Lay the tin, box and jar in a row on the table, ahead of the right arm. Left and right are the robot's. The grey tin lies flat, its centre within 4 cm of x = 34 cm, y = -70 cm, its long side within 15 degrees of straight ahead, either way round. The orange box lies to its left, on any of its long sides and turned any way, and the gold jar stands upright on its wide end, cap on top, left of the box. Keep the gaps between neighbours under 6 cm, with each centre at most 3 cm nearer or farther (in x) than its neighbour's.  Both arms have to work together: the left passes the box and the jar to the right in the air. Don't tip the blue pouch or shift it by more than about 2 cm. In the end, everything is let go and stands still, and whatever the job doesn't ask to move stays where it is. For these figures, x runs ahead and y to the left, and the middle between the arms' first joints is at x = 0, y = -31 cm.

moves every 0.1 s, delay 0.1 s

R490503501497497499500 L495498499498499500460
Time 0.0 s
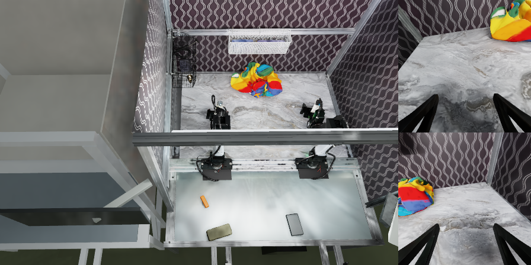C563 R688877493513525596599507485094 L530892491495549587599512499094

R480507502494494499500 L490497498497497499460
R456513500487485497500 L478490494493493498474
R438514499482479495500 L468480492491490497494
R424515489477474492500 L459474484489487496500
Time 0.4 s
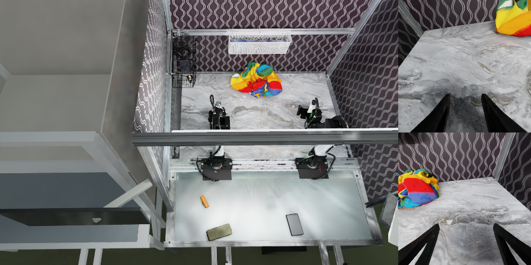C563 R679880493504534594600505493094 L526892489491554584599512503052

R419519479473471489500 L457478473485485495500
R422523462471469486500 L457486457480483493500
R427525449469468484500 L459489446478482491500
R436521435470468482500 L461488434478479489500
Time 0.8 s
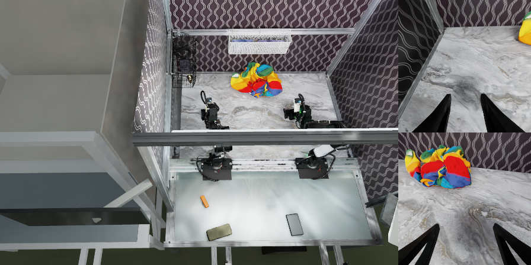C563 R649883487478556580596497529094 L508880481478563575597508522050

R443516427471467481500 L464487426479477488500
R455510417474466480500 L471488417480475486500
R465506411475465479500 L476489410481472485500
R478502405477464477500 L484492405483469483500
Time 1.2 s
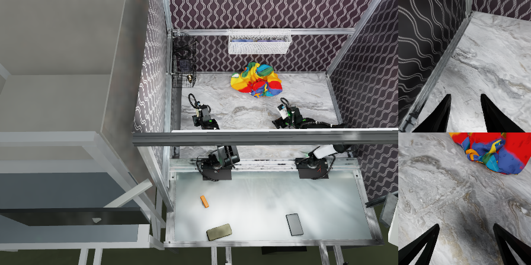C563 R629884465465577553577492563094 L494871460466575557588503548050

R488498402478464476500 L490493402485466482500
R502494400481463474500 L498495402488461481500
R513491399482462474500 L503496404491458481500
R527487401485460473500 L508499411494455482500
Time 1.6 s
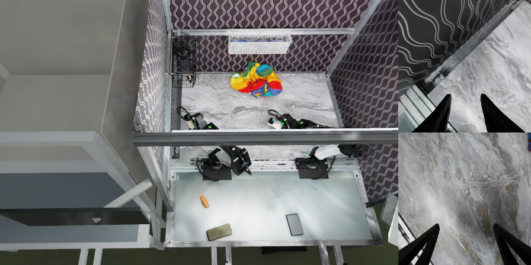C563 R621881436466591526543491590094 L488866431457584534560498580050

R537485404487458472500 L510501417497453484500
R546484410490455473500 L511501427500452487500
R551483415493453474500 L509501433503451489500
R547486422496451478500 L509500439505451492500
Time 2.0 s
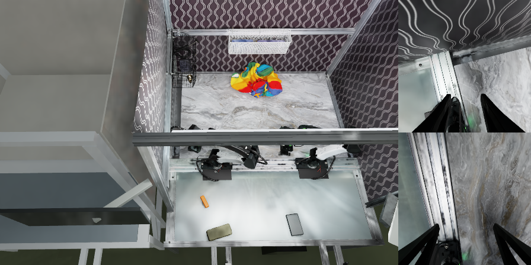C563 R627875407479598506495493600094 L487866405455589510508493599050

R540487428499450481500 L508499443506450495500
R526489430501450486500 L510498447507451496500
R515490430502450489500 L510497448507451496500
R507492426503452491500 L511497447509451494500
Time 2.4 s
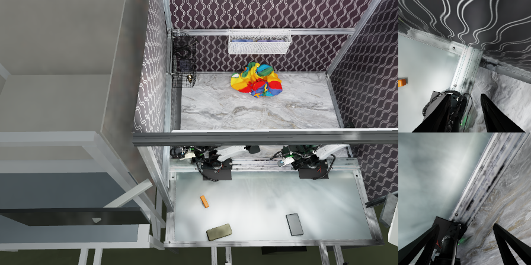C563 R632870382489599498440495580094 L488865385458590490452488587050

R504492423503454492500 L512499448511452493500
R506494420503457493500 L514501448514453491500
R508497420503460494500 L515501449516454491500
R513503421504464494500 L518504447519455491500
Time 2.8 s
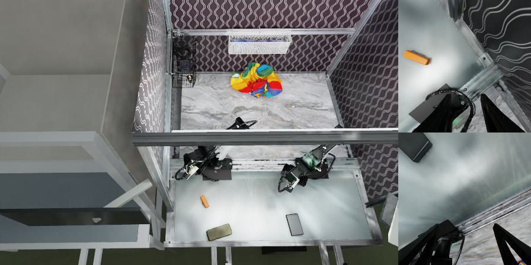C563 R630868357493600496412495547094 L491866368473595482416486553050

R516508421504466495500 L521508446521455492500
R519515422504470495500 L527516445524456493500
R521520424504472495500 L529522446526457494500
R519526429505476495500 L533528450527460496500
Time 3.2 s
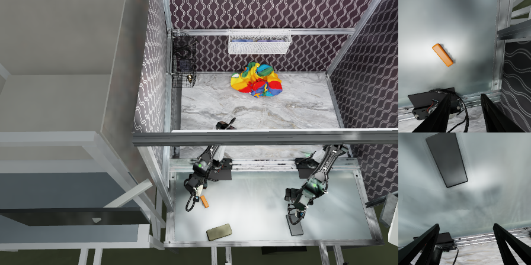C563 R634872324496600497400496508094 L500872343491600497401491495050

R517530434505479496500 L534532455528462497500
R512527453504485496500 L529528471523471499500
R509522470504489496500 L521520485518479500500
R507511490504494496500 L510506500511489500500
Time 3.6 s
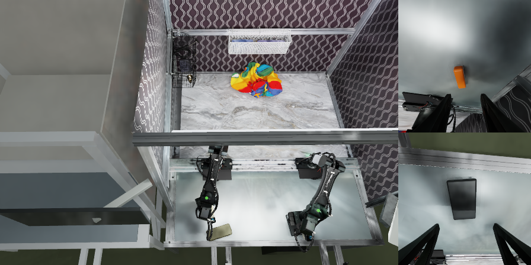C563 R638882303497600498401497489094 L510883327491598516409498459050

R506504500504497496500 L503499507508495501500
R507502507504498496500 L501496511507498500500
R507502508505498496500 L501497513507498500500
R507502508505498496500 L501497513507499499500
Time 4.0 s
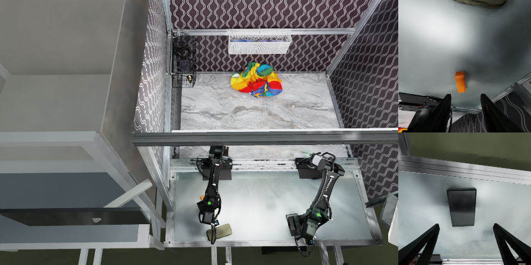C563 R637882301496600497401496487094 L510883325489598516410497456050

R508503509505498496500 L502498514507499499500
R507503509504499496500 L502498512506499499500
R506503507504499497500 L501499510505499499500
R504503505503500498500 L501499506504500500500
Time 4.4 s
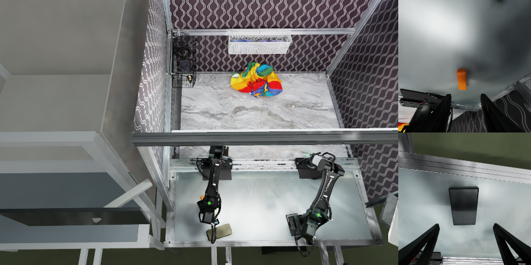C563 R638882302499600499401499486094 L511883328489597520411500455050

R502503503 L500500503
hold
hold
hold
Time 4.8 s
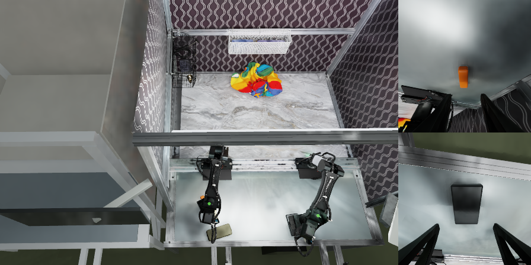C563 R639883303500600502401500486094 L511883329489597523411501455050

hold
R499503500 L501504500
R499508500 L501509500
R499518500 L503519500499500500500
R499528501 L504530501
R499534500 L505537500
R498535497498501501500 L504538497
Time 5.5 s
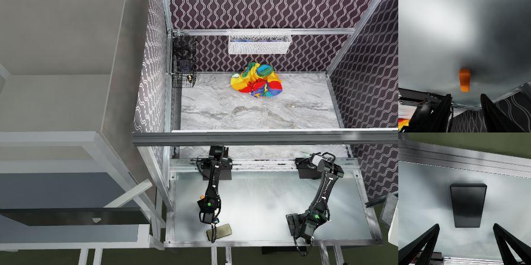C563 R639889305501600503401501486094 L511889331489596525411502454050

R497531495497501501500 L503532494497499500500
R497526494497501501500 L502527493496500500500
R497518494497501501500 L502519493496500500500
R497512495 L502514495497500500500
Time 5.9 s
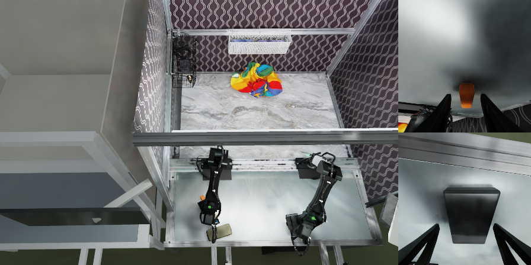C563 R639897304501600503401501486094 L512897330489596524411501454050

R498508497 L502509496
R499506498 L502507498
R500505500 L503506500
R500505501 L503505500
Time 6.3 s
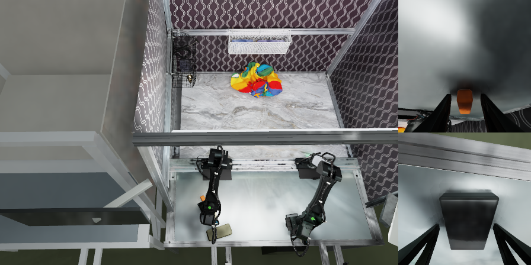C563 R639898303500600501401500486094 L511898329488597523411500454050

R500505501 L503505501
R500504501 L503505501
R499503500 L502504501
L502503500
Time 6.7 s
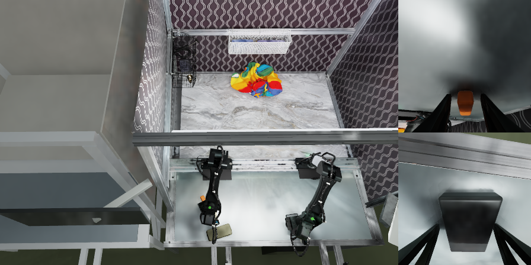C563 R639899304500600502401500486094 L512899329488597523411500454050

hold
hold
hold
hold
